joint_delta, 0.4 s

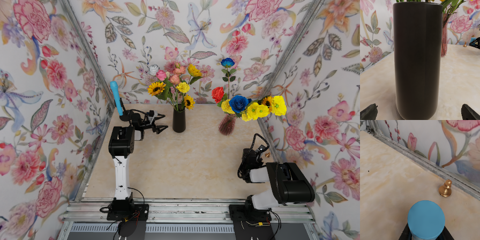R joints 0 88 12 43 43 22, 295 -418 49, 62 -68 -39, -73 -68 3, 29. L joints 1 136 76 61 76 -2, 501 150 111, 26 -97 -1, -97 -26 2, 92. Camera -117 55 881, 63 -1 -77, 0 -100 1

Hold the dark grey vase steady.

R498501505506522510494 L500500500499500500501
